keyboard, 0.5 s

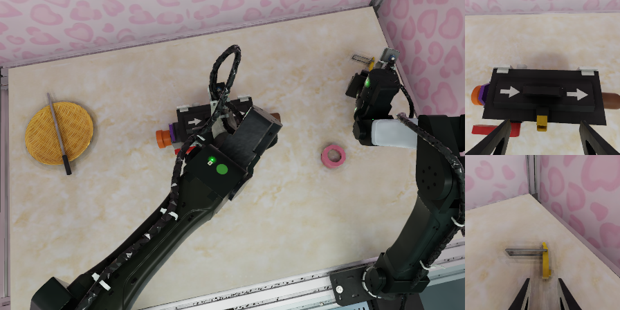R 385 726 444, 34 40 85, 93 -2 -36, 28. L -21 597 232, -15 73 67, 98 0 21, 70. Camera 767, 0 96 28, 100 0 0

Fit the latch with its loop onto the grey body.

R> d10 f15 w19 x1 L> x1
